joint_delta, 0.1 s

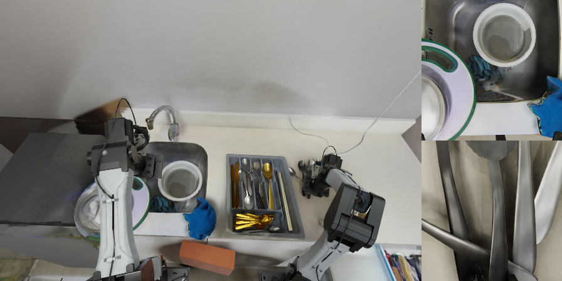R joints -24 109 69 -37 -2 -7, 356 -381 19, 23 -6 -97, -29 -96 -1, 23. L joints 13 78 98 -85 6 12, 274 277 293, 43 -1 -90, 0 -100 1, 92. Camera -69 72 877, 63 0 -78, 3 -100 3

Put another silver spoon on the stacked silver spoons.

R496493509478501499501
